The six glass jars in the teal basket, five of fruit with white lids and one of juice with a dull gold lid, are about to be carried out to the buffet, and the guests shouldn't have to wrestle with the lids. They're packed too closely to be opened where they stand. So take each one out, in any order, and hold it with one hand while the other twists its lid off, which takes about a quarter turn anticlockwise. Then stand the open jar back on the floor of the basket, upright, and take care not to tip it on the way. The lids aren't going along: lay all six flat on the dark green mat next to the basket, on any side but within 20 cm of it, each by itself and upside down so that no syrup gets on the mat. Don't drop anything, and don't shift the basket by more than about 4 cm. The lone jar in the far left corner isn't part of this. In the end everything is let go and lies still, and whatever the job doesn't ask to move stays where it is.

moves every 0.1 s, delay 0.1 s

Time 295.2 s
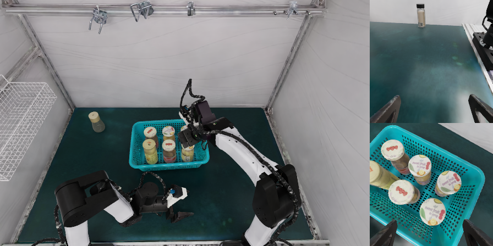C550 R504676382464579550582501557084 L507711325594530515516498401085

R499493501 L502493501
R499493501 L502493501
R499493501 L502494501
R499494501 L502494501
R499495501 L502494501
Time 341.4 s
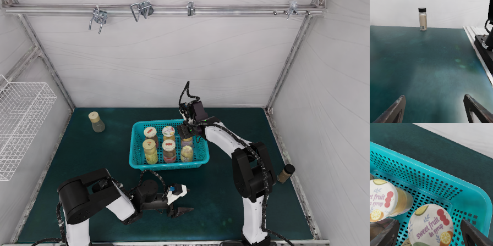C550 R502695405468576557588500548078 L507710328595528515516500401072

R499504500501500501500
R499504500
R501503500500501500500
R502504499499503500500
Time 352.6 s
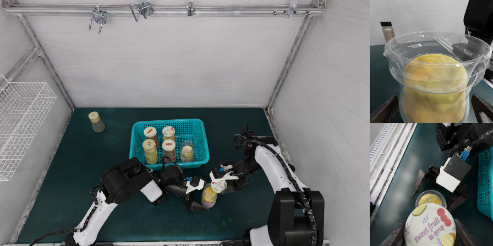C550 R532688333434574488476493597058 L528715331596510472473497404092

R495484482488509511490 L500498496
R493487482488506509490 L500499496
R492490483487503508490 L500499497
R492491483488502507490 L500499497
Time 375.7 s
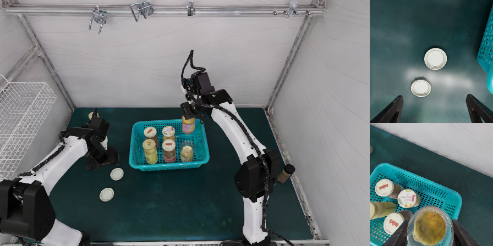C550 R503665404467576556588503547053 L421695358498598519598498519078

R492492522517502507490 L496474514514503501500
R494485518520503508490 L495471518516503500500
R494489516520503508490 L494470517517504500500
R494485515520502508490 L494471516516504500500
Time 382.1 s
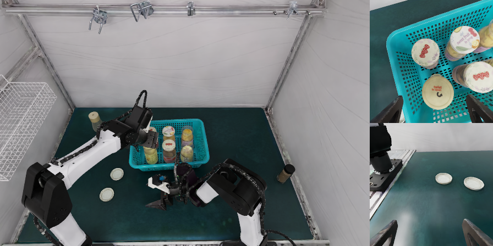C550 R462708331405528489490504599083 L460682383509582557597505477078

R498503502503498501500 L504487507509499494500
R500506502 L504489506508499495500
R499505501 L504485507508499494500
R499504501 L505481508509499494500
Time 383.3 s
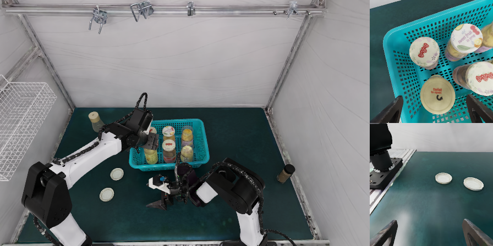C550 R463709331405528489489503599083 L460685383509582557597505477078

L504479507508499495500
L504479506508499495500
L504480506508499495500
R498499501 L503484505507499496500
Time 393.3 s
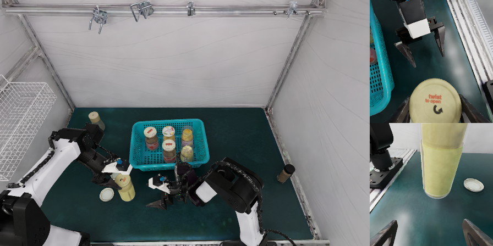C550 R462710332404527488488501599083 L445685333559579483471502404055

L509515488499512491490
L508514488497510491490
L507512489497508492490
R494500497498499501500 L507507488496506492490
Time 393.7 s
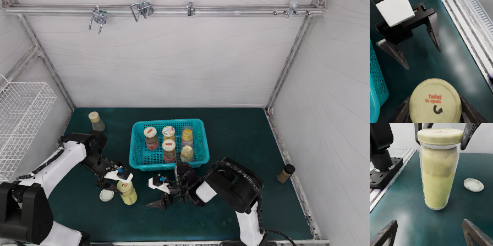C550 R462710332404527488488501599083 L445694332558578478462503408055

R487499495496497502500 L507502487494504493490
R473499492495492506500 L507499488494502494490
R462499489495488510500 L505502489494501495490
R468499489496489509500 L505503489494500496490
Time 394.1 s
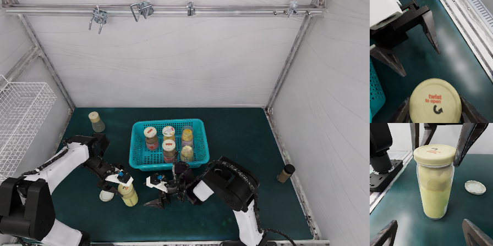C550 R455711332404523482482505598083 L445696332559578477459503409055

R468497488497489510500 L503507489494500497490
R465494488497488512500 L501511489494501499490
R471495491498490510500 L500511488494501500490
R479498489498492507500 L500511487493501500490
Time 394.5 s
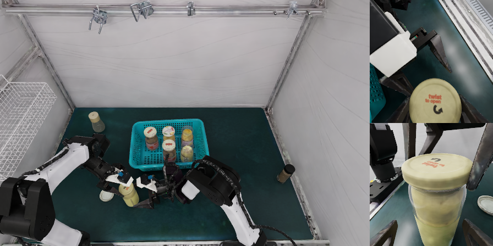C550 R445711330405514472472505596083 L446696332560577477459504409055

R487498491498494505500 L499511487493501500490
R489498494499496504460 L499511487493501500490
R493501495499498502460 L499511487493501500490
R498501495500503501477 L500507489493493499490
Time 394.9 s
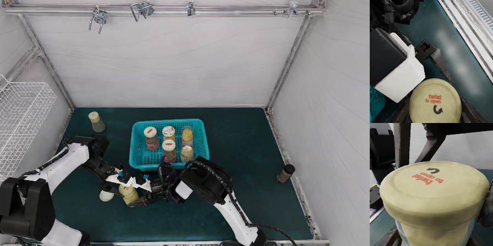C550 R442711331405511470470504595057 L446696331561576476460503408055

R501500495499506500487 L501504492494485499490
R500495496500510501487 L501503493494477499490
R499491498500512501487 L501503496494472500490
R499493500499514500490 L500503498493469500490
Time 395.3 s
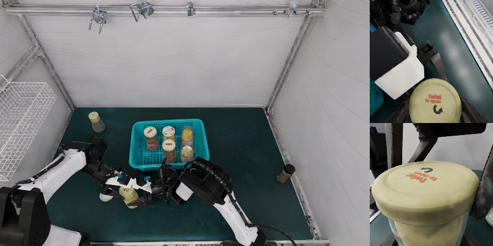C550 R443711329404510473474502596057 L447696329564576486473505404055

R499496502498514500490 L500502500492468499490
R498497503498514500490 L499501502493468500490
R499499503498515500490 L498501502493468500490
R499501502499515499490 L498500501493468500490
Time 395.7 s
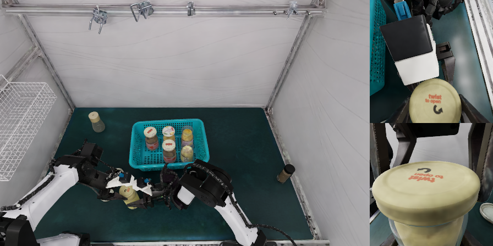C550 R443711329402510483483504599057 L447696330566575504502503400055

R500502502499515499490 L497500502494468500490
R501504503500514498490 L497500502494467500490
R502506503500514498490 L497500503494467500490
R501505504501514498490 L497499503494466499490
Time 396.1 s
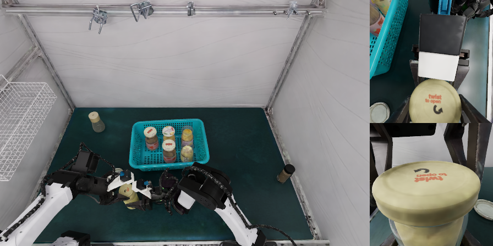C550 R442711329401510494494503600057 L446696330561576522530503405055

R500504505501515499490 L497499503495466498490
R499503503501512499490 L495499504496466499490
R499501502502510499490 L494500504496466499490
R500502501501507499490 L495490500495479499490
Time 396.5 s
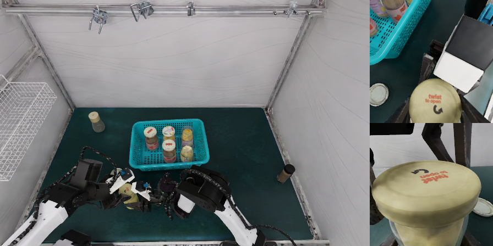C550 R442711330400510503503503600056 L446696330550578539559503419055

R501501501501505499490 L497481494494491499490
R501502500501504499490 L494474494498499495490
R502502500501504499490 L491470494502503491490
R502502501501504499490 L490475493503504489490
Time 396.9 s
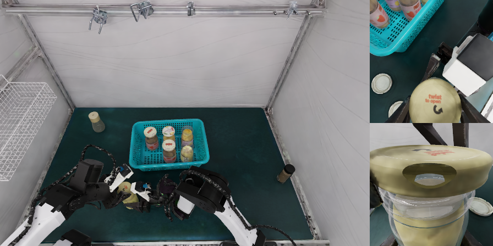C550 R441711330401510505505503600056 L444692330549577540564500423055

R502502500501503499490 L495478494504505491490
R502502499501502499536 L501479494505506492490
R502502499501502499536 L503480494504505493490
R502501499501502499525 L501480496505503493490
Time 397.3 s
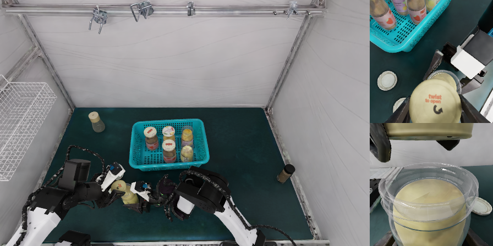C550 R441711330401510506506503600091 L440689331552574543565500424055

R502500499 L501480497505502493490
R502500499 L500480498505501493490
R502499499 L500481498504501493490
R502498499 L502482497504501494490
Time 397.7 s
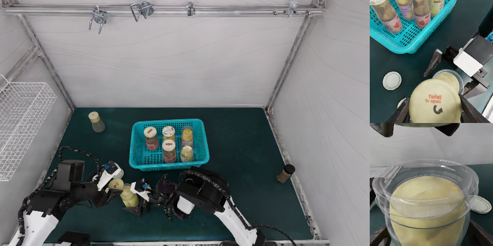C550 R441712331401511506506503600091 L438687332553570548567501426055

R502498499 L504484496503502495490
R502498499 L506485495502503495490
R502498499 L506486496502503495490
R502498499 L506486496502503495490
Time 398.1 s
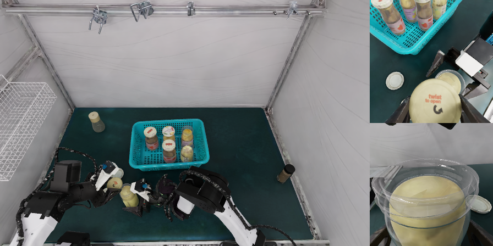C550 R442712331401511506507503600091 L438686332553569549567502426055

R501497499 L505486496502503496490
R500495499 L505487496502503496490
R499494499 L505487496502503496490
R500494499 L505487496502503496490
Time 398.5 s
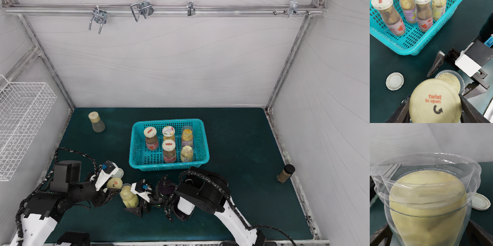C550 R442713331401512507508502600091 L438686332553569549567502426055

R500494499 L505487496502503496490
R499494499 L505487496502503496490
R499493499 L505488496501503496490
R499493499 L504492497501502497490
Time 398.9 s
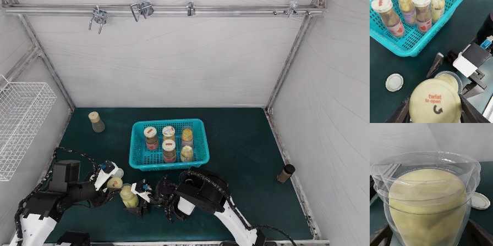C550 R442713331401513508508502600091 L438684332555567549566501425055

R499493499 L502496498
R499493499 L501499498
R499493499
R499493499
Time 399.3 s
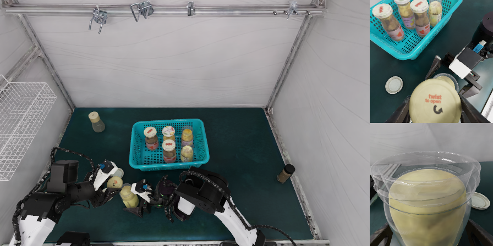C550 R442713331401513508508502600091 L439683331557566549565501424055

R499493499
R499493500
R499494500
R500494500
R500494500
R500494500
R499494501
R499494501
R499494501
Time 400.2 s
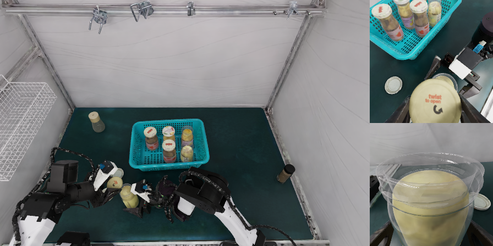C550 R442712330401512507508502600091 L439683331557566549565500424055

R499495501
R499495501
R504492500501499502500 L502494506498497495490
R508488499502498503500 L504488512497493490490
R519481500502502503500 L507481516494490484490
R527477502501506502500 L509473519494488479490
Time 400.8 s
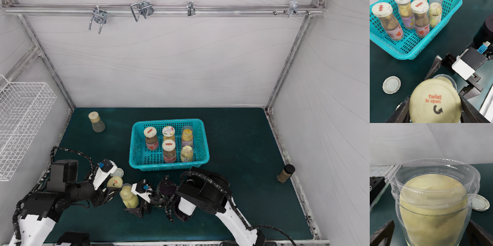C550 R444710329401511507507501600091 L440682332559565549568493427055

R533472503499508499500 L510468520494487476490
R534469505498509497500 L510466520493486474490
R528466506497508497500 L510467518493488475490
R522470506496507496500 L509468517493489476490
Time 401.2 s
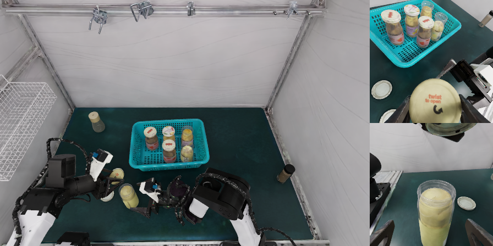C550 R454696327401508513513499599091 L442675336565555552573471438055

R515485506495505494500 L507472514494492480490
R511489509495504497500 L506474513495493482490
R508489511496503499500 L505475512495494483490
R506482513498502503500 L505475512495495484490
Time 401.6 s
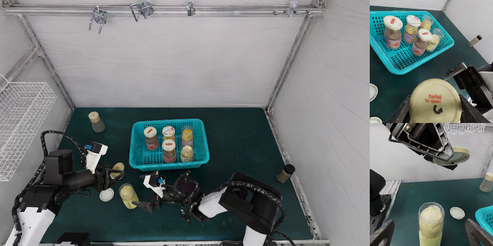C550 R457684328401504516516498599091 L444669339570547553571453447055

R504483510498501503500 L504478510497496487490
R502475513500501508500 L505476510497496486490
R500468515502500511500 L505476510496496485490
R499462517504500514500 L504475510495496484490
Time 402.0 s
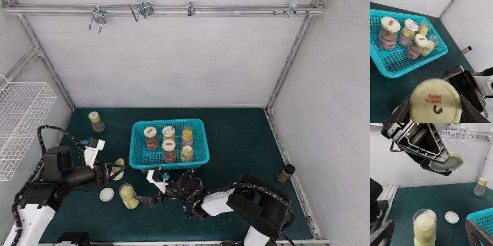C550 R459676332402497519519497598091 L445665341574541552565439456055

R498452521506500519500 L504470511493496481490
R498449522507500521500 L505466511492496479490
R492453525506501520500 L505465510491497478490
R487458526504503517500 L505466509490497479490
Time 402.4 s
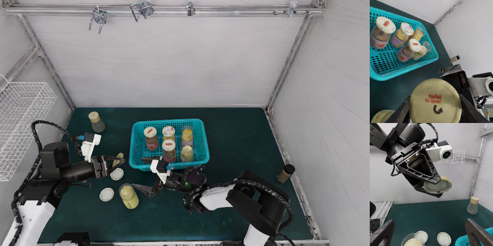C550 R459663337404478519521493597091 L446658343578534552556425465055

R486467523502503513500 L504471507492498482490
R477480521500503507500 L504472506492499483490
R468493521498504501500 L503473506492499483490
R465503519497503497500 L502475506493500486490
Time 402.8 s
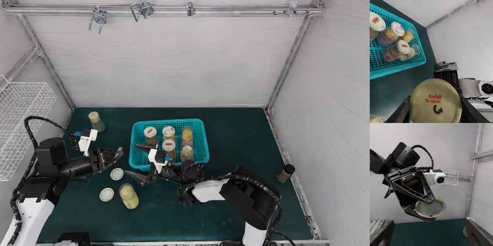C550 R452650342409464519524489596091 L447651344583525550541412476055

R465507516496502496500 L501479505496500489490
R469510515496502496500 L501483504499500493490
R474511514496502496500 L501487503500500495490
R480509511496502497500 L501491501502500498490
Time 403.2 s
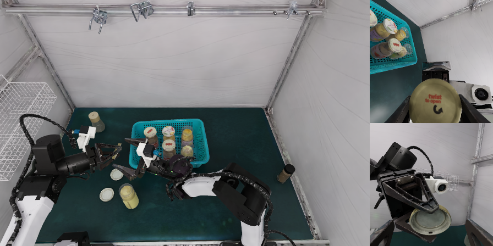C550 R445647344409463519524489596091 L447649345584521549534408481055

R484506509497502497500 L500493499503500500490
R489505507497501498500 L500494500504500501490
R492505506497501498500 L500494500504500501490
R495507506497501498500 L500495500503500501490
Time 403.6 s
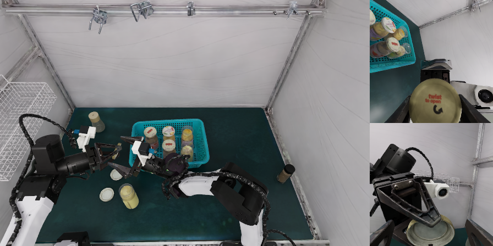C550 R443646344409462519525489596091 L447648344584521549534408481055

R497505505497500499500 L500495501503500501490
R498503503497500499500 L500495501503500501490
R500501503497500500500 L500495501503500500490
R500501503 L500495501503500500490
R499501503 L500495501503500500490
R499501503 L499495501503500501490
R499501503 L499495501503499501490
R500501503 L499495501503499501490
R499501503 L500496501
R499501503 L500496501
R499501503 L500496501
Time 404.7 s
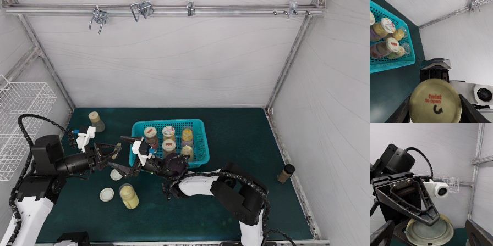C550 R443646344409462519525490596091 L447648344585521549534408480055

R499501503 L500496501
R499501503 L500496502
R499501502 L500497502
R499501502 L500497502
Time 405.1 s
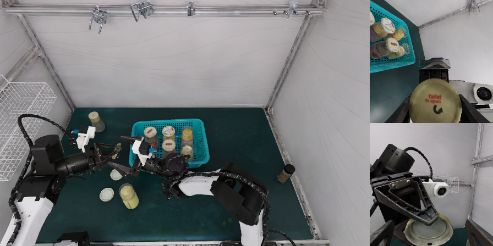C550 R443646344410462520525491596091 L447648344585521549534408480055

R499501502 L500497502
R499501502 L500497502
R499501501 L500497502
L500497502
L499497502
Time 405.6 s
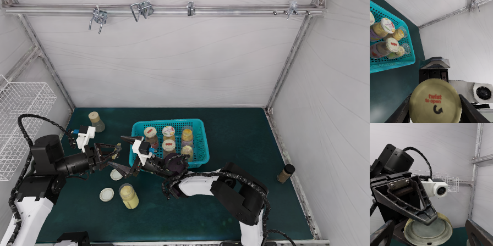C550 R443646344409463520525492597091 L447648344584521549534408480055

L499497502
L499497502
L499498501
L499498501
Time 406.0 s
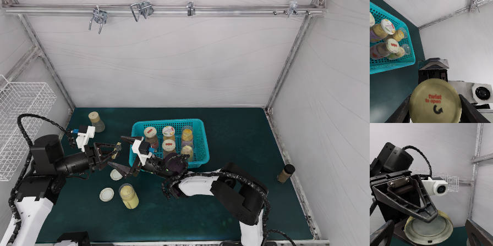C550 R443646345409463520525492597091 L447647344584520550534408480055

L499498501
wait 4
R500499500501500500460
R500499500501500500460
R500500500500500500469
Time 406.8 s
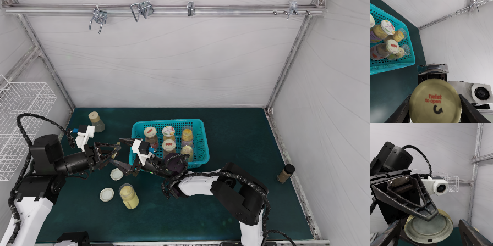C550 R443646344409463520524492597055 L447647345584520550535409479055

R500500500500500500487
R500500500500500500488
R500500501500501500488
L500500500500500500522
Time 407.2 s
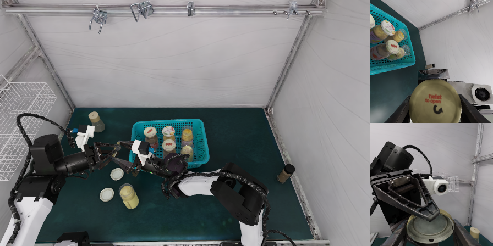C550 R443646344409463520524492597055 L447647345584520550535409479055

L500500500500500500522
L500500500500500500517
hold
hold
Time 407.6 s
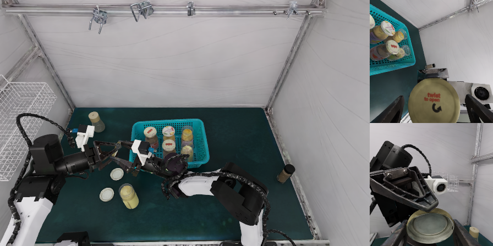C550 R443646345409463521525492596055 L447647345584520550535409479076

hold
R513493494502498503490 L496502499499501501513
R526487487504497505490 L492504498499502503513
R527487485504496505490 L493505498498502502507
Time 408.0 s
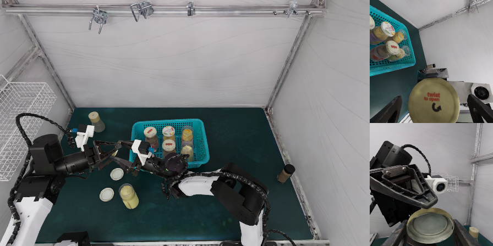C550 R446644343410461520525492597055 L445646345583521552537410476088

R532501487501497500490 L498519495496502506500
R532518491498498494490 L504531492495501510500
R534535492494498488490 L505539493495499514500
R535538493492499484490 L506544491496498519500
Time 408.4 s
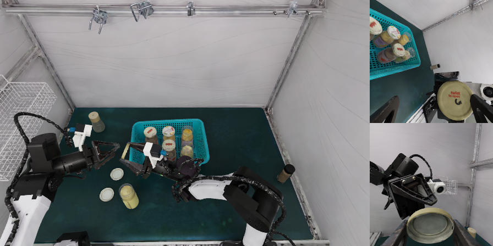C550 R455645340409463520524491597055 L446649344581526552544414474088

R535539494491500480490 L506550490496497522500
R527534495492499482490 L503546491495497520500
R526538495491500479490 L499548490496497521500
R527547495489500476490 L497549490497497523500
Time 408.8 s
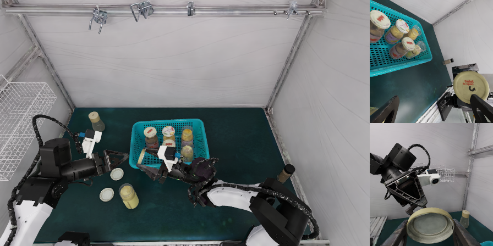C550 R466648339406476523525494597055 L449657342575539553559424472088

R523549496489500477490 L496544490496498520500
R526549495488500476490 L496542488497499521500
R527554494487499474490 L493542488498499522500
R524552494488499477490 L493539489498500519500
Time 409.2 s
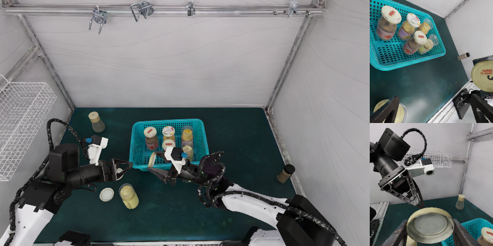C550 R475654338404495528528496596055 L449664339567551554572438469088

R527548493488499476490 L491540487498501521500
R529547492487499474490 L489541486499501524500
R537547491486500472490 L488542483500503527500
R540542489486499473490 L486542481501504529500
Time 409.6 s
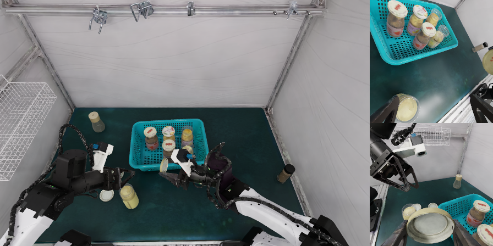C550 R485662338407517531531499595055 L449671335559560554581455462088

R527535489489498479490 L485535488499501522500
R527538488488497479490 L483535488500502523500
R531540486487497478490 L482534488501502524500
R539538490487500476490 L481535486502504526500
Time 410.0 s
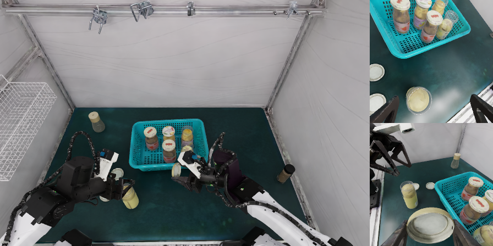C550 R495670337413538532534500594055 L447676332548568555586474456088

R541536490488501475490 L480534486503505527500
R530532489489500480490 L480530490501502522500
R531538489488500479490 L486530494502502519500
R533541489487500478490 L491531498503503516500
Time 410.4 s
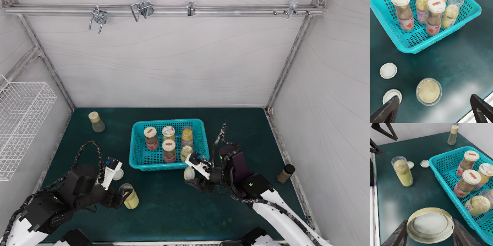C550 R507677335425559531539500592055 L444681328539571558585495448088

R528535492488500482490 L494530498502502513500
R528535492488500482490 L497534505502500508500
R530537491488500481490 L500539512502498504500
R526532492490500484490 L500537511501497503500
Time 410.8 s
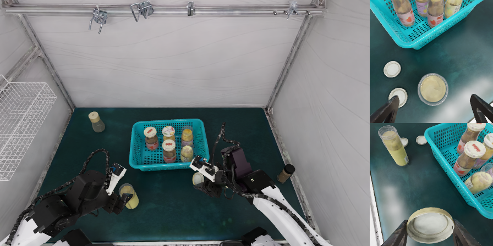C550 R514684335436571529541500591055 L444689329536573558584502446088

R526535490489500483490 L501530507499498502500
R526539488488499483490 L500521505499498501500
R526541488487500483490 L499520503
R527546488486501482490 L499516500497498500500
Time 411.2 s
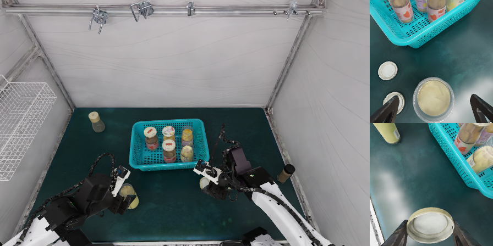C550 R522691335449582525543499590055 L445694330535573559584503446088

R527551486486502481490 L500509500497498499500
R526551485486502482490 L501505500497498498500
R526553488487502481490 L500505500497498499500
R525552493489502481490 L500506499497498499500
